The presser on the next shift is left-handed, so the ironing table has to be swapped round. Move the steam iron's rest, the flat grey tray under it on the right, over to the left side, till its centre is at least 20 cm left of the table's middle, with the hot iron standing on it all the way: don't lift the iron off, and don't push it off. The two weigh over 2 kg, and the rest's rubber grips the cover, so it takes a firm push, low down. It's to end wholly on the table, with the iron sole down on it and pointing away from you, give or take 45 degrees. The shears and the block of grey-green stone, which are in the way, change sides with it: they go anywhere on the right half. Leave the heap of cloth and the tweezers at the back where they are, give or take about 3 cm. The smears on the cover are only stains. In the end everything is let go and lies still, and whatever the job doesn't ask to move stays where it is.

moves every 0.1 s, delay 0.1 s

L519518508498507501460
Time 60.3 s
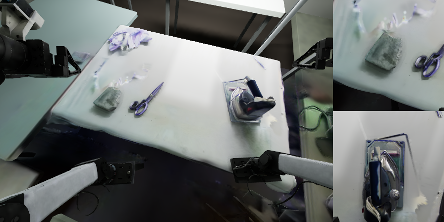C566 R609566313499588547600500502094 L430568303497590544600502503094

L538537515496515501460
L553552521495521501479
L554552525497521501500
L552548530499520502500
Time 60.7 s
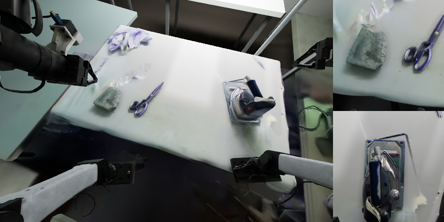C566 R609566313499588547600500502094 L443581305504593536599502484055

L553549534499520502500
L554551534499520501500
L554552533499520501500
L555552532499521501500
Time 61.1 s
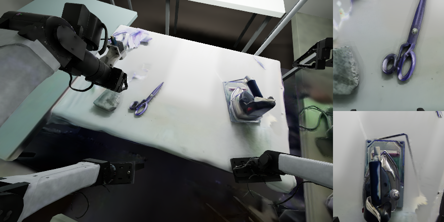C566 R609566313499588547600500502094 L460599313510595528592501462055

L557552532499523500500
L539535523500516500500
L521516514502509499500
L508498508504504498500
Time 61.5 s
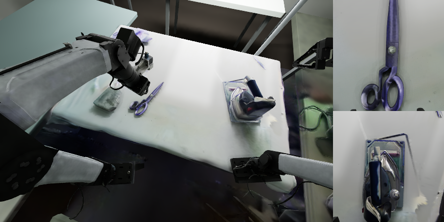C566 R609566313499588547600500502094 L475615320513597521583501444055

L504494505503502498500
L503495502502501498500
L502495501
L502495501
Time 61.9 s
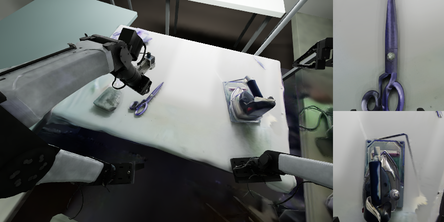C566 R609566313499588547600500502094 L476615321514596522582502442055

L502496501
L501496500
L501496501
L500496501
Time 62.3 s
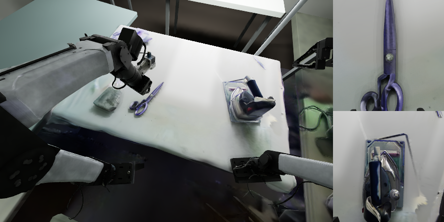C566 R609566313499588547600500502094 L477615321515596523581501442055

L500498501
hold
hold
L502516503
L504533505
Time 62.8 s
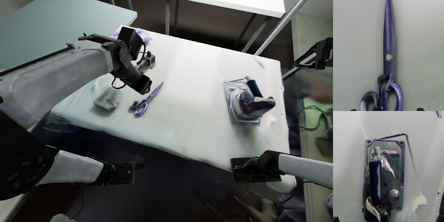C566 R609566313499588547600500502094 L477614321516596523581501442055

L506550506
L507562505
L507561507
L508556507499498500500
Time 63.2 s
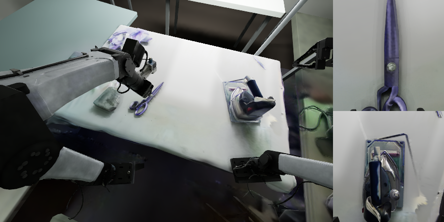C566 R609566313499588547600500502094 L477626323516596524581501442055

L507543506
L506535504
L503529501
L502528497
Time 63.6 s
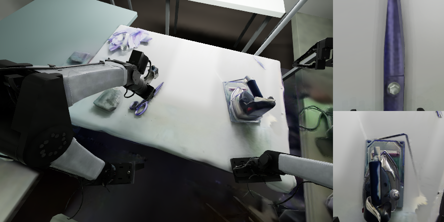C566 R610566313499588547600500502094 L479635326517595526582501442055

L500528494497499502500
L500529492496499502500
L499526492495499502500
L499522491495499502500
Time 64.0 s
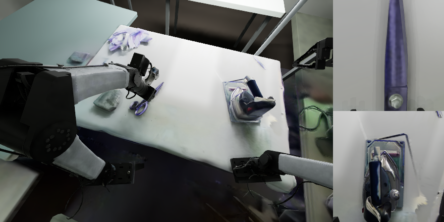C566 R610566313499588547600500502094 L480639327517595527582502442055

L499519491495499502500
L498518491496499502500
L498518491495499502500
L498518490495499503500
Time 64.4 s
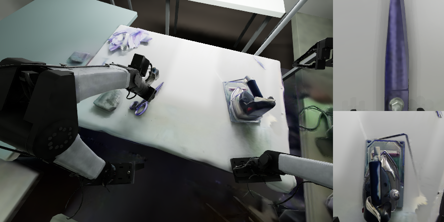C566 R610566313499588547600500502094 L480640327517595527582502443055

L498516490495499503500
L498510493497500502500
L498504497
L498503498
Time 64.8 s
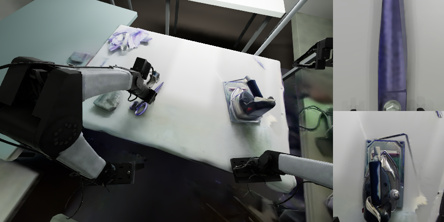C566 R610566313499588547600500502094 L480643325516596524582501443055

L498503498
L498503498
L498503498
L498503498
L498503498
L498503498
L498503498
L498503498
L498503498
L499501498499500501460
L501498498499500501460
L502498497499500500463
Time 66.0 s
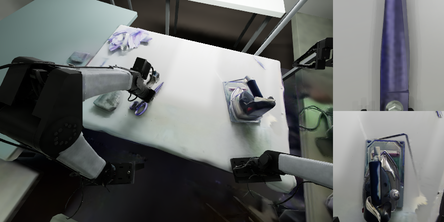C566 R610566313499588547600500502094 L479643326515596525582502443030

L502498497498500499478
L510473487498500499478
L517449477498500499478
L536443461499511499490
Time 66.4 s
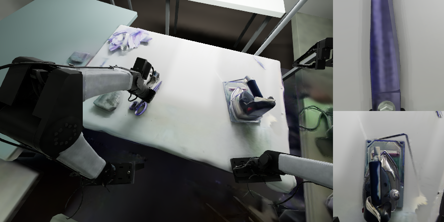C566 R610566313499588547600500502094 L480643324514596523582502443023

L552440456503521498490
L562452455505527496490
L565467451504529497490
L565475449503529497490
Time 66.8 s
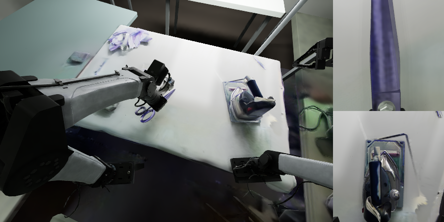C566 R610566313499588547600500502094 L498633306517597516565501424023

L566476449503530496490
L569475452503530495490
L572475456503531494490
L577479460503526494490
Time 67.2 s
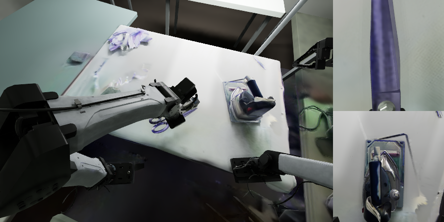C566 R610566313499588547600500502094 L516631289521597510540501408023

L577484461502520495490
L580487466501511495490
L582488472501504495490
L580491479501499495490
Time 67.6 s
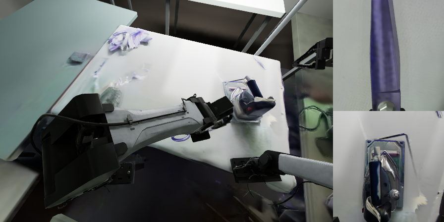C566 R610566313499588547600500502094 L540632276524597504518500402023

L575495483502497496490
L553504490502496497490
L533511496501496497490
L515509501501497498490
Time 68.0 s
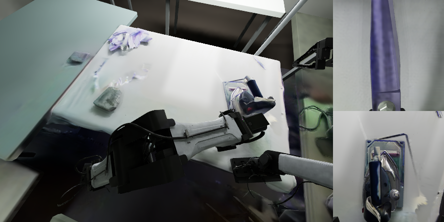C566 R610566313499588547600500502094 L562638268525597504516500401023

L512502506502497496490
L514496507503498494490
L513496506502499494490
L510496505502499495490
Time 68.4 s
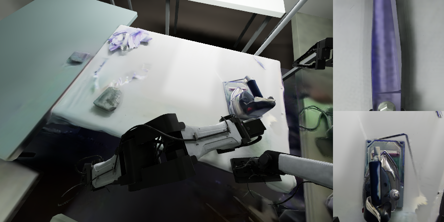C566 R610566313499588547600500502094 L563643268523597504518500402022

L508495504502499496490
L507496504501499496490
L507495504501499496490
L507495504502500497490
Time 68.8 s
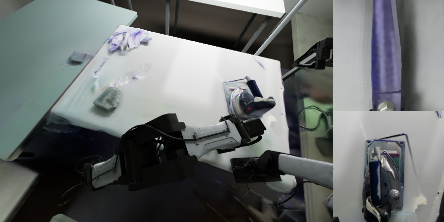C566 R610566313499588547600500502094 L564643268524597505518500402022

L507495504502500497490
L507496504502500497490
L507496504501500497490
L506496503
L504496502
L504496502
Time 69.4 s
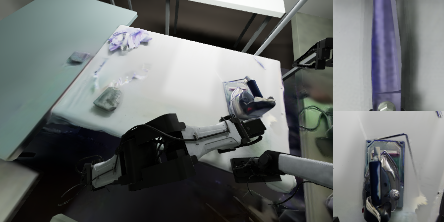C566 R610566313499588547600500502094 L564643268525597506519501402022

L504496502
L504496502
L504496502
L504496502
L503496501
L501497501
L500497500
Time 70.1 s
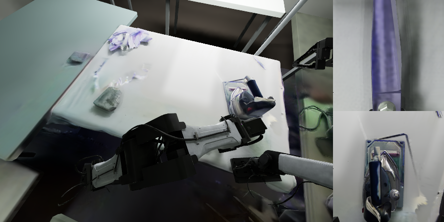C566 R610566313499588547600500502094 L565643269527596506519501402022

L499498500
L499498499
L499498499
L499498499
L499498499
L499498499
L499498499
L499498499
L499498499
L499499499
hold
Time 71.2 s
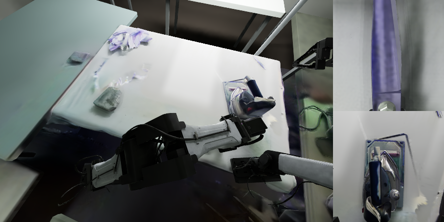C566 R610566313499588547600500502094 L565643269526596506519501402022

hold
hold
L500499500500500499540
L500499500501500499540
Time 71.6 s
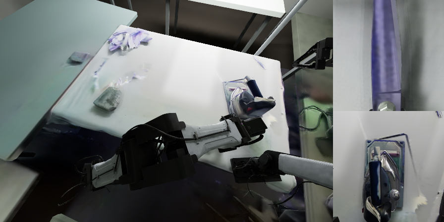C566 R610566313499588547600500502094 L565643269526596506519501402026

L500499500501500499540
L500499500500500499510
L499500499500500500505
hold
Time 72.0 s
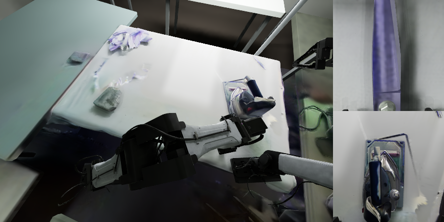C566 R610566313499588547600500502094 L566643269527596506519501402069

hold
hold
L488474503500499500500
L478448507
L455447516500485501500
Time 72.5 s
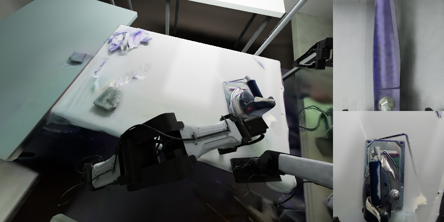C566 R610566313499588547600500502094 L565639269528596506519501402069

L437460525500471501500
L418489530499460504500
L413509534498455506500
L416513538499452504500
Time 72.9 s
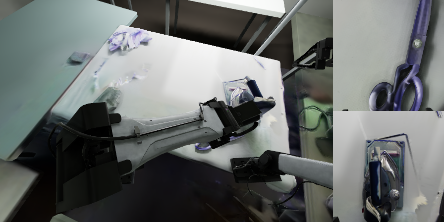C566 R610566313499588547600500502094 L541625276525596514547501412069

L420508540501451502500
L422502540503451500500
L421500540503451500500
L419502539503452501500
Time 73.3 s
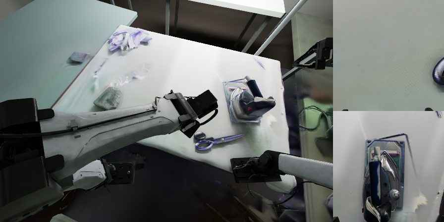C566 R610566313499588547600500502094 L518626286516596523579502439069

L417504538502452501500
L416506535502453502500
L415506533501453503500
L414505533500453503500
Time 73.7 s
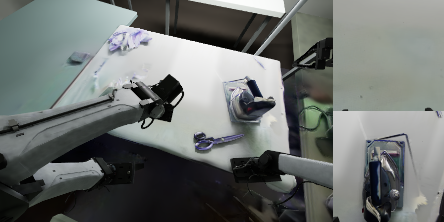C566 R610566313499588547600500502094 L492625298504595530599501484069

L413505531500454503500
L412507528498455504500
L412507525498455504500
L414507525497456504500
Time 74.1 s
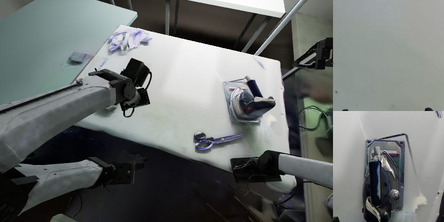C566 R610566313499588547600500502094 L462625310488595530592499538069

L415507527496456504500
L416507529496456503500
L416507528496456503500
L416508525496455502500
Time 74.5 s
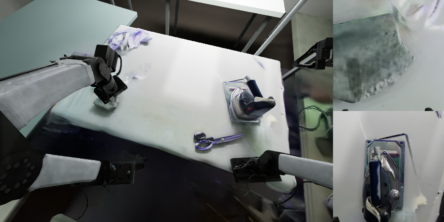C566 R610566313499588547600500502094 L439625320477595523569499572069

L417510523495455502500
L428521516494464501500
L439532509493473499500
L460541499492484498500
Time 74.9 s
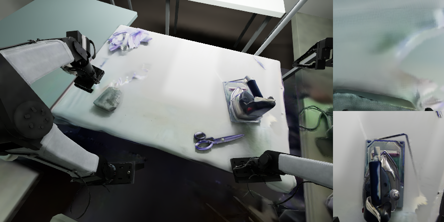C566 R610566313499588547600500502094 L413626332470594514533496594069

L474543497492492498500
L489540497494497499500
L495538500496499499500
L498530498496499499500
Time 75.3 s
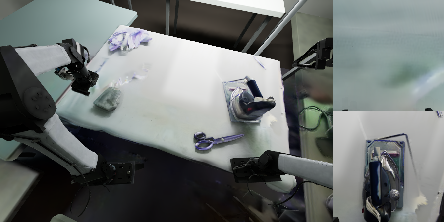C566 R610566313499588547600500502094 L405635332470595508523499597069

L499525495495499499500
L499520493494499499500
L499519492494499499500
L500519491493499499500
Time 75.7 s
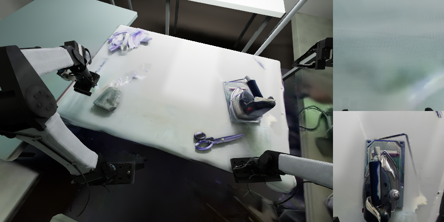C566 R610566313499588547600500502094 L405637333470595509524498597069

L500519491493499499500
L499516491494499499500
L499509493496499500500
L499502496
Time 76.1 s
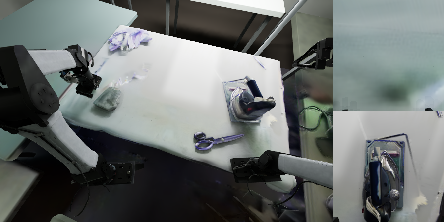C566 R610566313499588547600500502094 L405641332472596505523501597069

L499501497
L500501497
L500501497
L500501498
L500500499
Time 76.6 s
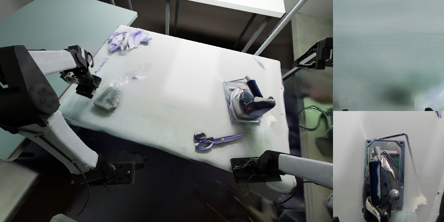C566 R610566313499588547600500502094 L404642332471596505523502597069

hold
hold
hold
hold
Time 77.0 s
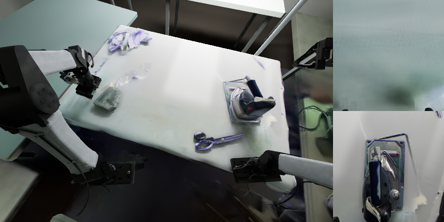C566 R610566313499588547600500502094 L404642331471596504523503597069

R525511500504499500485 L510500498
R549522501508498501485 L519500496500500498500
R568530501512496501491 L526500494
R567527507516491500500 L531495496501501498500
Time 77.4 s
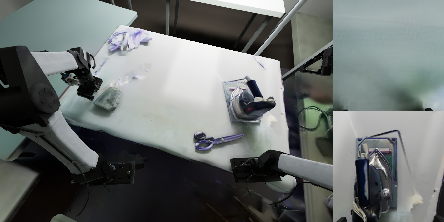C566 R624574310500588548600503495080 L407643330470596502521504598069

R557530513521485499500 L535495494501501496500
R551537517523483499500 L537495493501501495500
R536552520524479500500 L545496492501501492500
R525559522526477500500 L552497490500502490500
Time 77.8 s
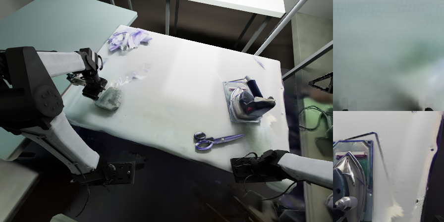C566 R643591310493580559600507501080 L413642329468595503523505597069

R510563523528476499500 L558498488500502489500
R502562523529477498500 L562499487500502488500
R498553522528480497500 L563499486499502487500
R499544520526483496500 L564500485499503486500
